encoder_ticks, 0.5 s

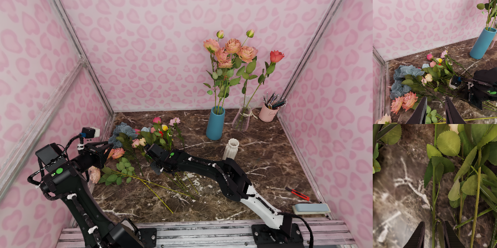R joints 61 145 125 -37 9 10, 320 220 44, 39 40 -83, 73 -68 2, 26. L joints 45 64 66 -54 60 46, 274 371 309, 84 -39 -38, -42 -91 1, 25. Camera -96 71 876, 63 -1 -77, -3 -100 -1
2739,3699,3466,1629,2149,2163,26,2562,2774,2803,1437,2735,2574,25

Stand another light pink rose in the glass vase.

2736,3784,3575,1606,2148,2159,25,2562,2774,2803,1437,2735,2574,25
